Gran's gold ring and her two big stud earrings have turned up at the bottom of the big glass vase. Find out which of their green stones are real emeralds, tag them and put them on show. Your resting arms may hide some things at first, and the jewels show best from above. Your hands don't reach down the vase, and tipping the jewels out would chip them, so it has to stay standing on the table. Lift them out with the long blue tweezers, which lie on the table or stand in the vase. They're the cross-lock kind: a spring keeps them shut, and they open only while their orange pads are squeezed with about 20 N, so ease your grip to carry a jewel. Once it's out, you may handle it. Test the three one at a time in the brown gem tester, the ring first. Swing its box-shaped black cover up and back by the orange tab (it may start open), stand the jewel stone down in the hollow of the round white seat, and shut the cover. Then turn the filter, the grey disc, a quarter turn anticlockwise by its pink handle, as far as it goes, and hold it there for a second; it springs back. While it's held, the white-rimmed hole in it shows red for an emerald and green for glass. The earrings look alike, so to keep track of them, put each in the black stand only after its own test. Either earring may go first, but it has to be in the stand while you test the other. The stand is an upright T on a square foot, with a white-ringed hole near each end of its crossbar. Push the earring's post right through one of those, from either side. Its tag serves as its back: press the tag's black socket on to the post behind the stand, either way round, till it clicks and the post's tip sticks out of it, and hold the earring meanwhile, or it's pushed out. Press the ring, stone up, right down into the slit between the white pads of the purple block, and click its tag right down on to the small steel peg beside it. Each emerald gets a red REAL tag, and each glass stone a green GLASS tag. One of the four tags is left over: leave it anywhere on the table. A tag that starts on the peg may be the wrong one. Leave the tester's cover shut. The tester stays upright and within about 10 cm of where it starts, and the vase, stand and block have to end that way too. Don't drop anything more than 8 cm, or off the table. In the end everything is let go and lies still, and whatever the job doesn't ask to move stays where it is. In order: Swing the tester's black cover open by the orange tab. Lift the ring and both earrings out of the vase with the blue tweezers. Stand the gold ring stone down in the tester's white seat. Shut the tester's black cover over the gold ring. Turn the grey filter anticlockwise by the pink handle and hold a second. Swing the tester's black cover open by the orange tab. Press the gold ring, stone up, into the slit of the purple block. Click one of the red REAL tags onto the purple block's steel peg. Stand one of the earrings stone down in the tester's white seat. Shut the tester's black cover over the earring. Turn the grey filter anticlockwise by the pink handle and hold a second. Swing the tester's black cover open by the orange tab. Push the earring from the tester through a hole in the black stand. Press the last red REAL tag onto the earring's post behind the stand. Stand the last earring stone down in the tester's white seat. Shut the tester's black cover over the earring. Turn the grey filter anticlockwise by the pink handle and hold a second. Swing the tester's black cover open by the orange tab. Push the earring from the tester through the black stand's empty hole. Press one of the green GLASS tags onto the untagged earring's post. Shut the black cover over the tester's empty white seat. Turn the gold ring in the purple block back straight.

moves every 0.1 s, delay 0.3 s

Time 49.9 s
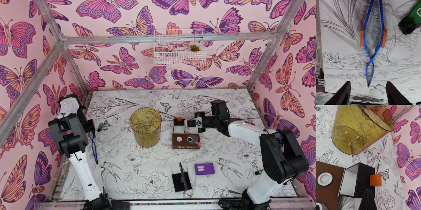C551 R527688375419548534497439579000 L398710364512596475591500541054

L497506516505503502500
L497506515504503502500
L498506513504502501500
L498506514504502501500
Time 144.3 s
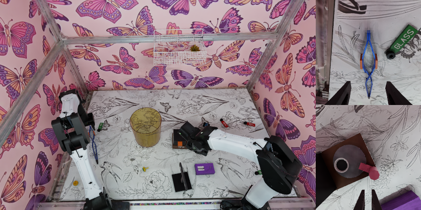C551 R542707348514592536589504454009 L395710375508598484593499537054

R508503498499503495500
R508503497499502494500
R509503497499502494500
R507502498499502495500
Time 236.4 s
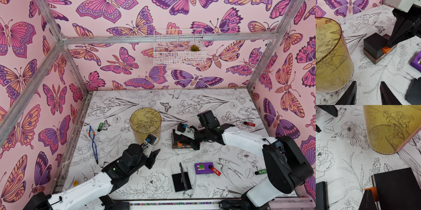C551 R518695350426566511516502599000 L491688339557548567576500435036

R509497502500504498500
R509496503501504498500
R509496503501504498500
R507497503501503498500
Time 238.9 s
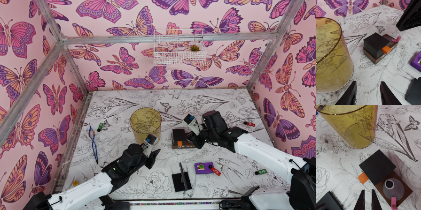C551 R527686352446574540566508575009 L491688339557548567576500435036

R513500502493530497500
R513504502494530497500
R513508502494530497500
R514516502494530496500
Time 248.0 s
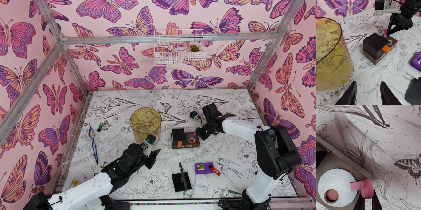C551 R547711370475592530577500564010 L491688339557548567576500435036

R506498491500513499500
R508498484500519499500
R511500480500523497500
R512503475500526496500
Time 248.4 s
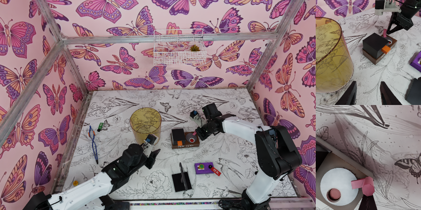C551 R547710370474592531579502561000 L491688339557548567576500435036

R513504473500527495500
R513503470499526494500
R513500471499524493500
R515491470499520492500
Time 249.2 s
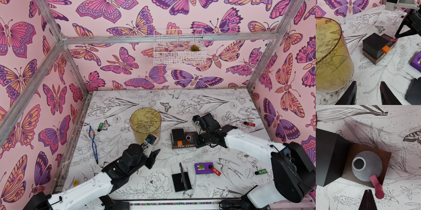C551 R542703356478589539594508534000 L491688339557548567576500435036

R531462451499503489500
R531459449499502489500
R533459448499502488500
R534461449499502487500
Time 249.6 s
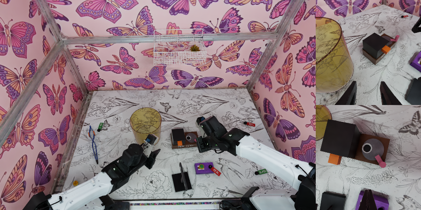C551 R543688343478588542594508533000 L491688339557548567576500435036

R535463449499502487500
R534468454500501486500
R533472460501501486500
R529482471505498486500
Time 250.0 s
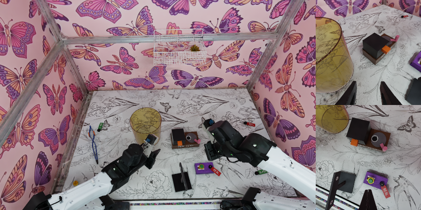C551 R544672329474586543592509538000 L491688339557548567576500435036

R525490480508496487500
R520498491510494488500
R515501500512494489500
R510502506513493491500
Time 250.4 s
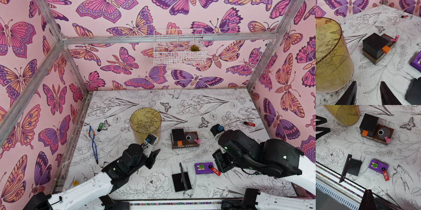C551 R546660315470586542588507547000 L491688339557548567576500435036

R510505508512495490500
R509507510509498490500
R509507511508501491500
R509507511507502491500
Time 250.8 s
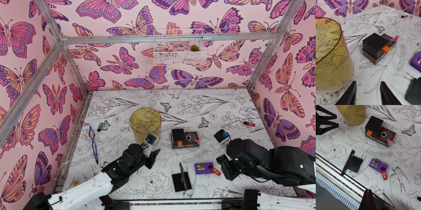C551 R548657311466582545583504556000 L491688339557548567576500435036

R510507510506503492500
R510507510506503492500
R509506509505503493500
R507503507504502494500
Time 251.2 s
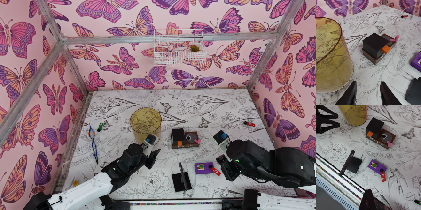C551 R548657312466582546581501558000 L491688339557548567576500435036

R505501505503502496500
R503501503502501497500
R502501501
R502501500
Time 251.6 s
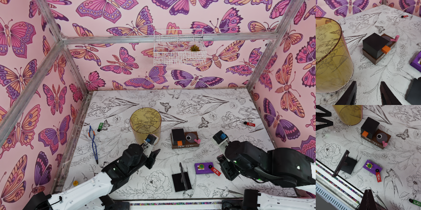C551 R549658313470581550582495557000 L491688339557548567576500435036

R502502499
R501502499
R501502499
hold
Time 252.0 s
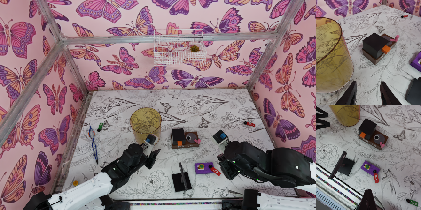C551 R550658314472581552582493556000 L491688339557548567576500435036

R496500498503493501500
R491500497507486501500
R486498497511481502500
R480494498513478504500
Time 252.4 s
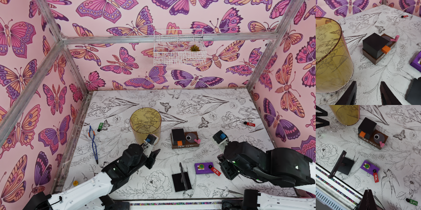C551 R550659314473581551582492557000 L491688339557548567576500435036

R478491499515477505500
R476490500515476505500
R476489499516475505500
R474488498515474506500
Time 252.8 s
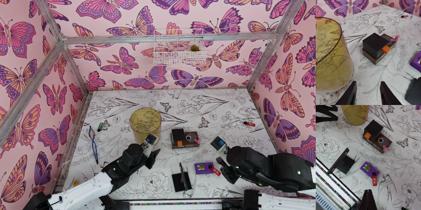C551 R548661313465578553571485569000 L491688339557548567576500435036

R474493500515474506500
R473497503515473506500
R472507511515474506500
R470513516515473507500
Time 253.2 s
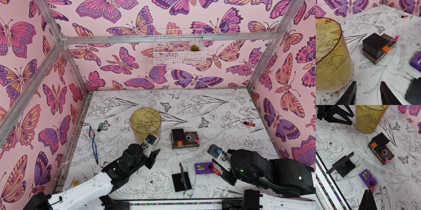C551 R544661312453570553554475580000 L491688339557548567576500435036

R473505511512478508500
R471502512512478509500
R470501514512479511500
R472512520512480510500
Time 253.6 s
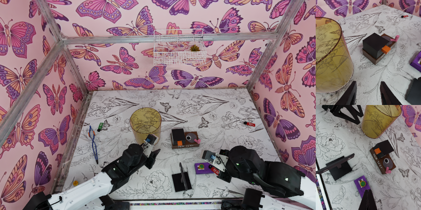C551 R541671317446567551538466586000 L491688339557548567576500435036

R477506514510483508500
R475503514511482509500
R474502517512482510500
R475512522512482509500
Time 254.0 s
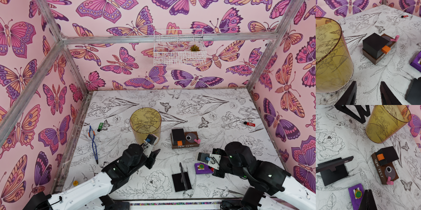C551 R537680322439564546526461588000 L491688339557548567576500435036

R478507516510485508500
R477503517512484509500
R476503520514483510500
R477509525514483510500
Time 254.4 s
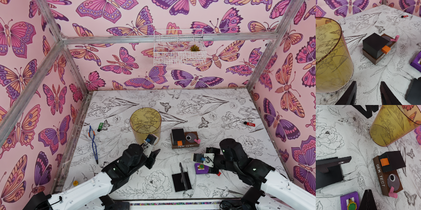C551 R534689327434563541516458589000 L491688339557548567576500435036

R480504518512485509500
R480502518513485510500
R478499521516484511500
R479506523515484510500
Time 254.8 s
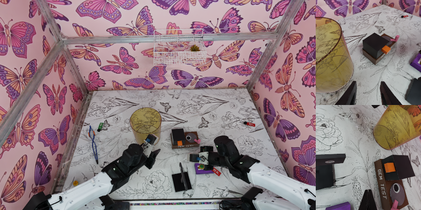C551 R530699333429561535506455589000 L491688339557548567576500435036

R482504517512486508500
R483496516513487509500
R484492515513488510500
R485493515511490509500
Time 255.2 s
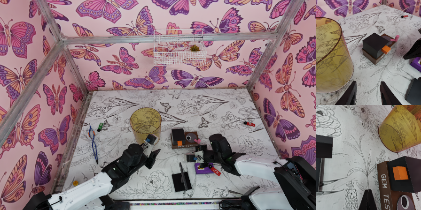C551 R527708338425559530497451587000 L491688339557548567576500435036

R486491514510491508500
R487491512508492507500
R489491511507493507500
R490491511506493507500
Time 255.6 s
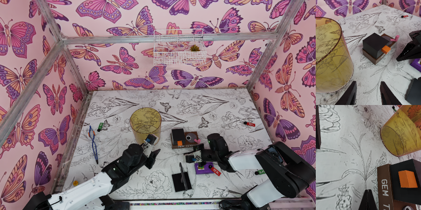C551 R525712341421555528492445583000 L491688339557548567576500435036

R490492510506493506500
R490492509505493506500
R491492508505494506500
R492491506504495506500
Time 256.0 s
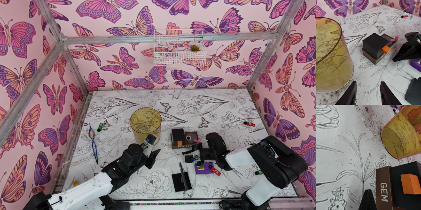C551 R524714344419553527489442581000 L491688339557548567576500435036

R493489505503496506500
R493488504503496506500
R494488504502496505500
R494488504502497505500
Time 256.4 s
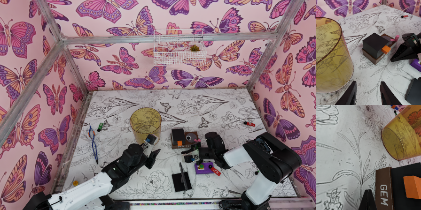C551 R523715344419552526487441580000 L491688339557548567576500435036

R494489504502497505500
R495492502501497504500
R497494501500498503500
R498497500
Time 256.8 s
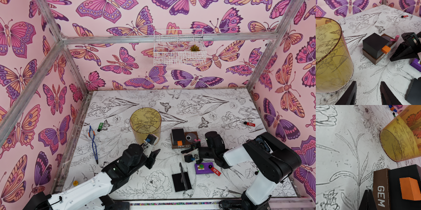C551 R522714345418551526487439578000 L491688339557548567576500435036

hold
hold
hold
hold
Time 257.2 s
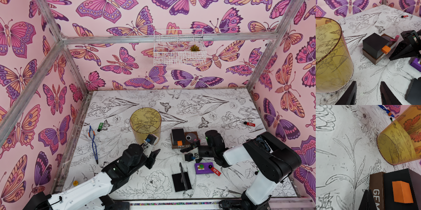C551 R521712346415548524487438578000 L491688339557548567576500435036

R499501504
R498500507
R496499513
R496497517
R498492514
R500487509
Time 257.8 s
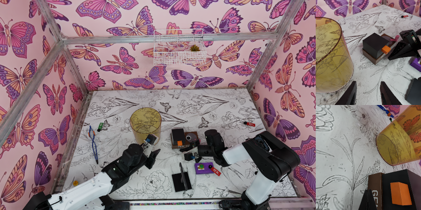C551 R520712348415547524488437577000 L491688339557548567576500435036

R501480505
R501470508
R500464512
R500466514
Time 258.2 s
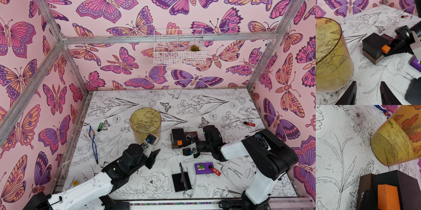C551 R519710351415548523487440579000 L491688339557548567576500435036

R501472515
R501475516
R501476518
R501477521
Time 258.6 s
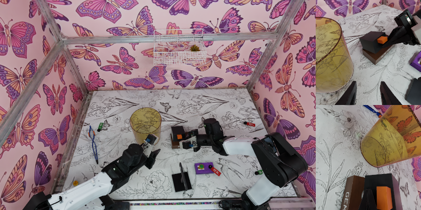C551 R518701356415547525489439578000 L491688339557548567576500435036

R501481523
R501487523
R500494524
R500496524
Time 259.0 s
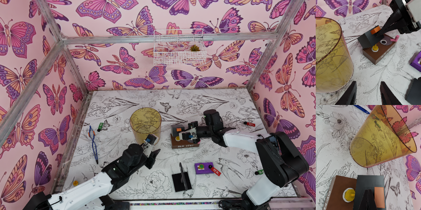C551 R518691364415546525489438577000 L491688339557548567576500435036

R500498525
R500500526
R500504523
R500506520
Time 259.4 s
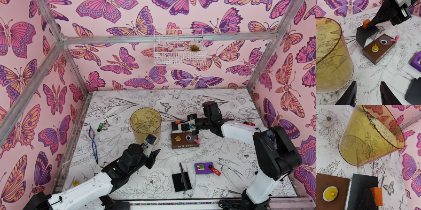C551 R517690372415547525489439578000 L491688339557548567576500435036

R501506513
R501504509
R502502502
R502501497
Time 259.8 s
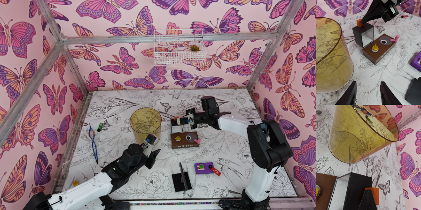C551 R516690380415547525489439578000 L491688339557548567576500435036

R507498493
R511497490
R514496487
R513494486
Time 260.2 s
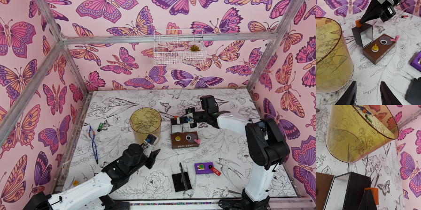C551 R516691382415547524488439578000 L491688339557548567576500435036

R511491487
R509491488
R510493488
R511495487
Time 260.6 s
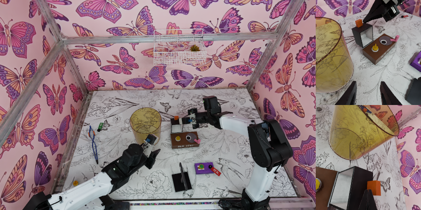C551 R519691380415547525489439578000 L491688339557548567576500435036

R510496487
R507497488
R504497490
R503498490
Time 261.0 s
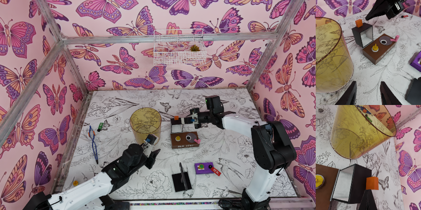C551 R522689380415547525489438578000 L491688339557548567576500435036

R503498491
R502497493
R501498496
R501500498
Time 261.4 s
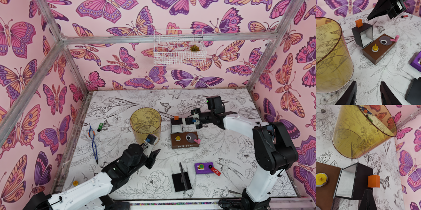C551 R523688378415547525488439578000 L491688339557548567576500435036

hold
hold
hold
hold
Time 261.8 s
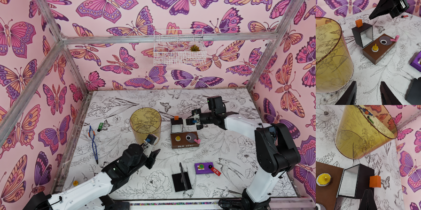C551 R523688377415548524488439578000 L491688339557548567576500435036

hold
R501500499501500498522 L487500500
R502501498501499497522 L474501500
R505502494501498492514 L464501499
R508504491501498488500 L463506494499503502500
R512504488502497483500 L479511491498506503500
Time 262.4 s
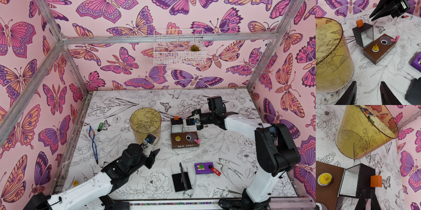C551 R523688376416548523487439578021 L487687340556546569578499437036

R514504487503497478500 L493514489496507503500
R516505485503496475500 L503514488496508503500
R518508483502496472500 L503511491497506502500
R518511480501495471500 L502509493498504502500
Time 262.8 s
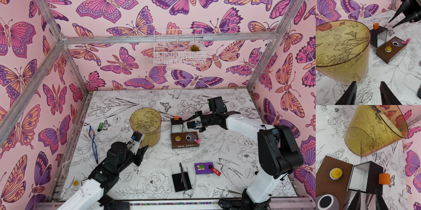C551 R526689372420556521479441578021 L477685342554544572580500440036

R518512478501495470500 L501508494498503502500
R516511481501495470500 L501506496
R514510483502495470500 L501504498
R507508489502495470500 L500502499
